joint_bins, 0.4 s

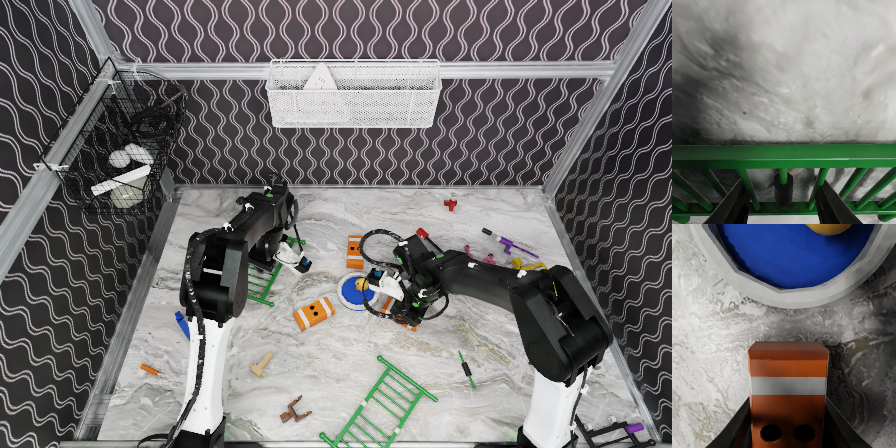R joints 31 109 67 -36 -8 -29, 316 -93 19, 12 22 -97, 87 -49 -1, 44. L joints -11 135 108 -61 -13 98, 458 250 15, 8 23 -97, -94 34 0, 48. Camera -125 56 891, 63 1 -78, 0 -100 -1

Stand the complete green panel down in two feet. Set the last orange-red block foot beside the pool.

128 127 128 129 127 128 174 128 128 128 128 128 128 104
